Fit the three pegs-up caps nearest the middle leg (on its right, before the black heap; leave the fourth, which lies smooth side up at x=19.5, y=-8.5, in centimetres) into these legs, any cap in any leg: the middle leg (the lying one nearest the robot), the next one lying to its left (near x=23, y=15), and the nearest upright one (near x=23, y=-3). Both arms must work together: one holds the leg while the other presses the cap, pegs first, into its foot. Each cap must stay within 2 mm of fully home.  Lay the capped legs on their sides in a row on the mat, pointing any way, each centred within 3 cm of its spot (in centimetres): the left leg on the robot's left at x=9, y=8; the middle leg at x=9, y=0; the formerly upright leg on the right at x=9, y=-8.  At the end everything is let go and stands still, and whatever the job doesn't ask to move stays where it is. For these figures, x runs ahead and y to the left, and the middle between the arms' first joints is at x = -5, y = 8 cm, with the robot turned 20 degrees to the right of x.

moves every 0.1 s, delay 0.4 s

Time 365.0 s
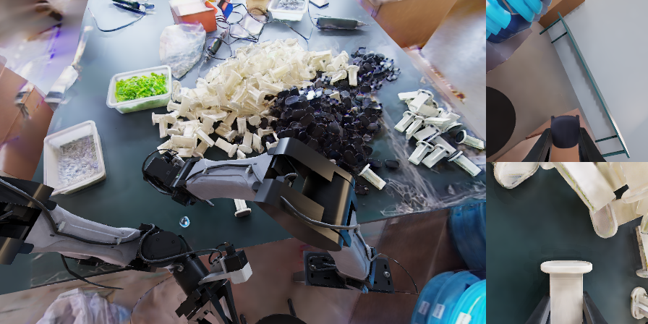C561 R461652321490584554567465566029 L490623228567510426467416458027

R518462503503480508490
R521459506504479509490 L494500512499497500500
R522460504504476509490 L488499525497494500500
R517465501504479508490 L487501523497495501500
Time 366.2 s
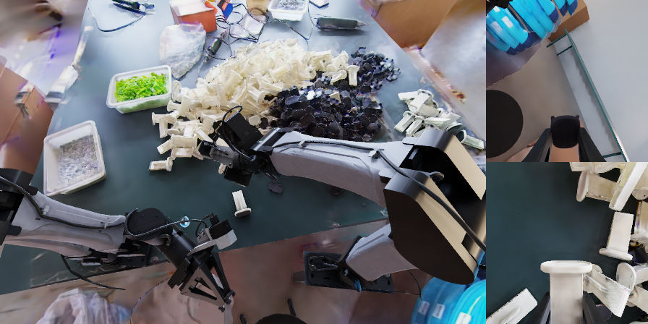C561 R486641323462587531532481593029 L486622244576508436472414457027

R512473493504483504490 L486503525495496502500
R510471493505481505490 L486503528495495502500
R512470493504479505490 L485503538494492503500
R509470497505484505490 L487505525494495503500
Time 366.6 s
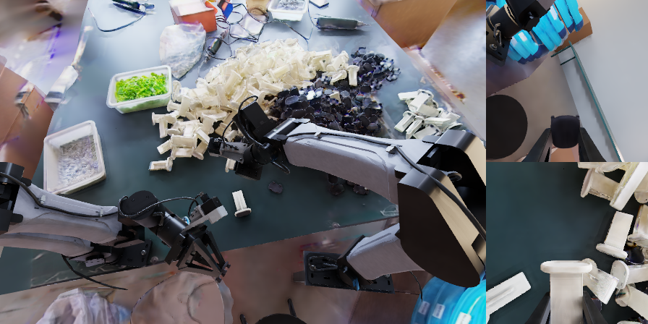C561 R490640324457587523520484597029 L484622256583506444477413457027

R506467498506484505490 L488506522494497503500
R506468497506484505490 L488507526493496503500
R508468497506484505490 L489508538492492504500
R507472498505487505490 L491506526494495503500
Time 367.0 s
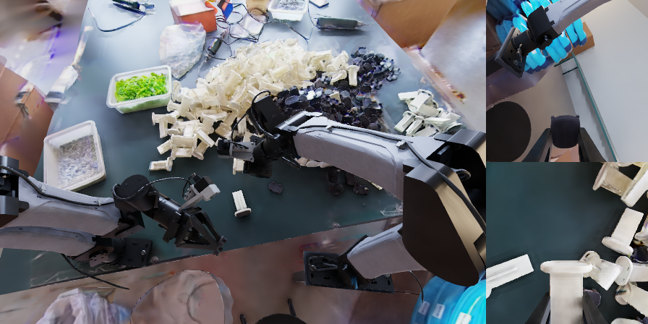C561 R495640323453587515507487599029 L482621267587504452481411458027

R508472496505488504490 L494503525495496502500
R510470497505489504490 L497502531495495502500
R513469498504490503490 L498503540493491503500
R512466499504491503490 L499505542492490503500
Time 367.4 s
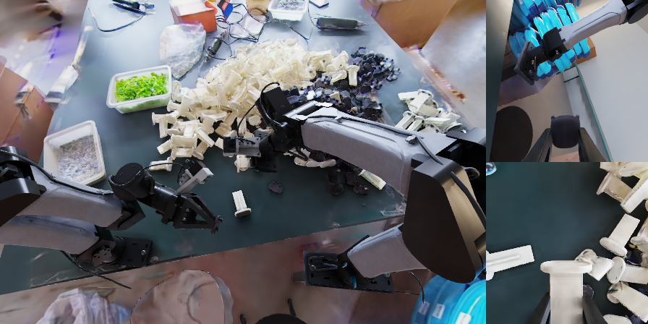C561 R497636324450586510497487599029 L479621278591504459486409460027

R510465498504491503490 L499506541491489503500
R507470495503492503490 L500506532492491503500
R505477493503494502490 L501505532492489503500
R503482492502495502490 L503505535491487503500
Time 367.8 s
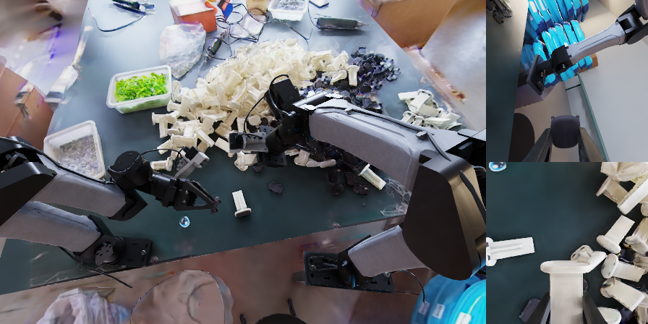C561 R500633325448585507490486599029 L479621289594503467489408462027

R501483493503496502490 L506508540489483504500
R501483494503497502490 L507511542487480505500
R500483495503497502490 L508513540486478505500
R501483496503497502490 L509515539485477506500
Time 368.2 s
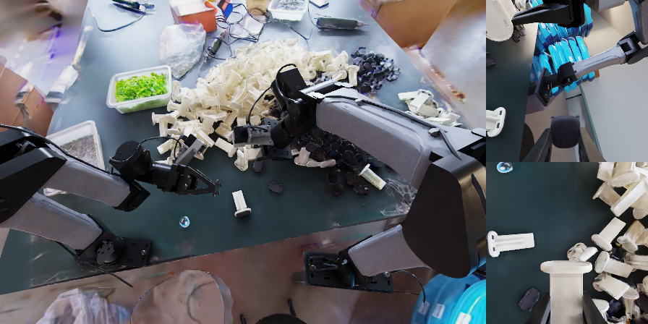C561 R502629326447585506487485598029 L479620298597502474493407464027

R500483497504497502490 L510517537485476506500
R500485497504498502490 L511517534484476506500
R500489498503499502490 L508516525487481506500
R500493499 L508516522488482505500
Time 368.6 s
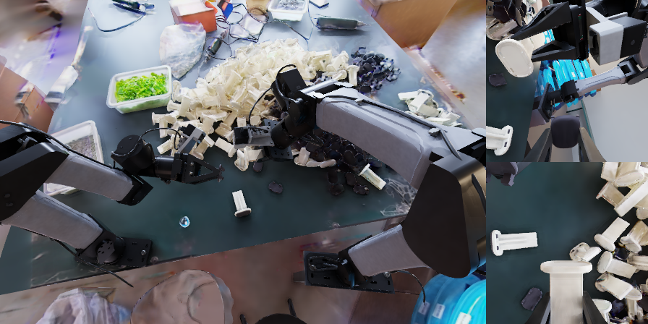C561 R502629325447585504485486598029 L481619308599501488497406467027

L507514521489483504500
L506511518491486503500
L505510517492488503500
L505510516493489503500
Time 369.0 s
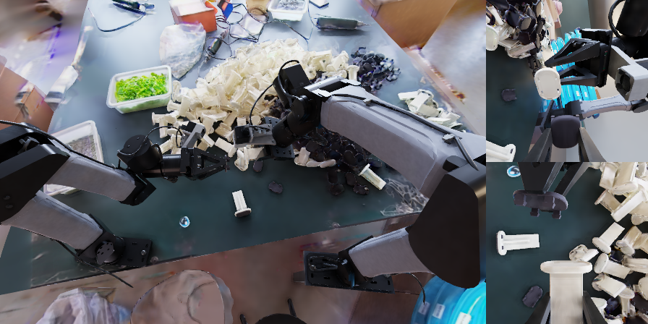C561 R502625324446584505483483597029 L484620315600504505505403476027

L506511513493491503500
L507511512493493503500
L507512511494494503500
L506514510494495504500
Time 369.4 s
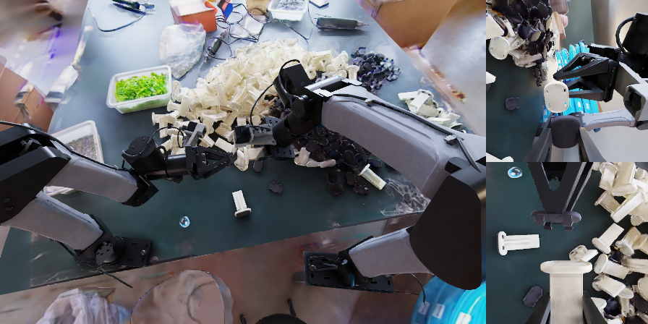C561 R502625324445584505483483597029 L487621318599505514507402480027

L503516508493495504500
L501517507493495504500
L500517506494496504500
L500516506494496504500
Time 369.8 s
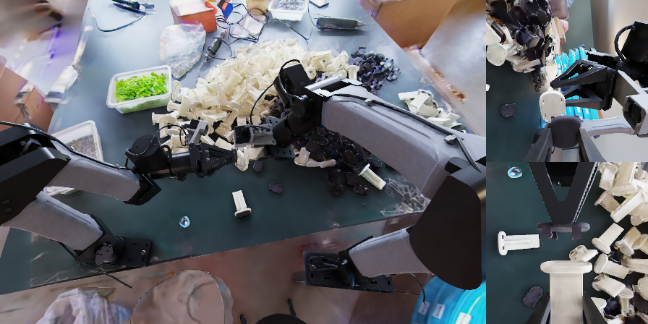C561 R502625324445584505483483597029 L489619319599504517507402481027

L500516506494496504500
L500514505495497503500
L500508503497498502500
L500504502
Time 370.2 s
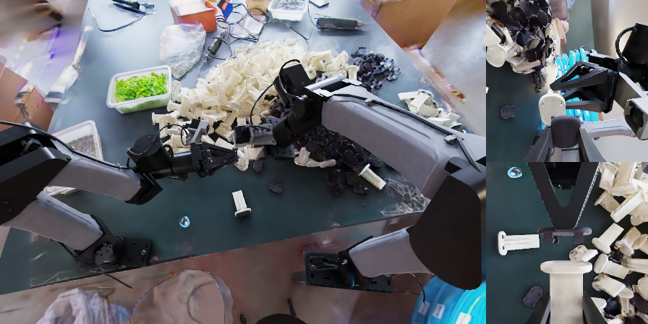C561 R502625324445584505483483597029 L490619320598504517508402481027

hold
hold
hold
hold
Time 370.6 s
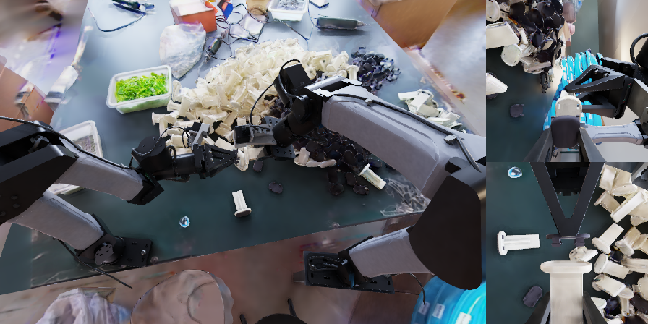C561 R502625324445584505483483597029 L490624321598509520512402486027

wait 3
L503498499
L506498498501502499500
L508498498
L509499499502502500500
L508499500
L508500502502501500500
L508502502
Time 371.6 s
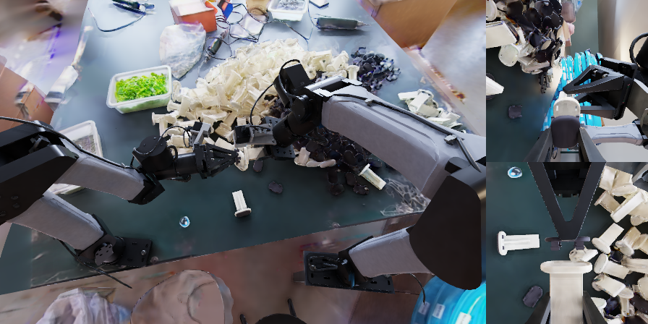C561 R502625324445584505483483597029 L491623321598509520511402486027

L508503502501501500500
L508502502
L509501501
L509500500
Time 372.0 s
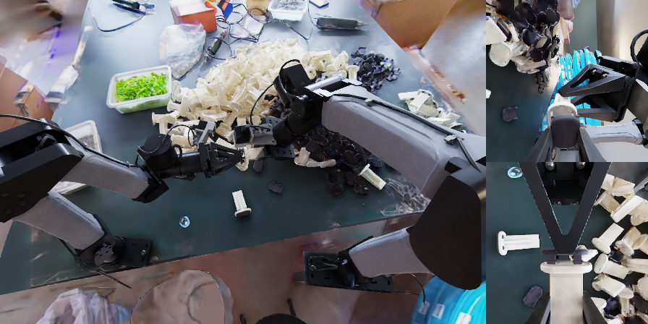C561 R503625324445584505483483597029 L494623321598508518510402485027

R498500499 L509499500
R496499499 L510499500
R495499499 L511499501
R496499500 L508499500
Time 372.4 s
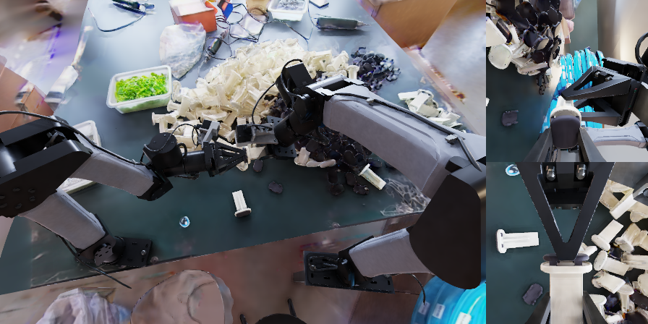C561 R504625325446584506485483597029 L496624322598508517511402486027

R495498499 L507498500
R493498499500498503490 L506497499
R493497498500498503490 L506497499
R493497498500498503490 L505497499
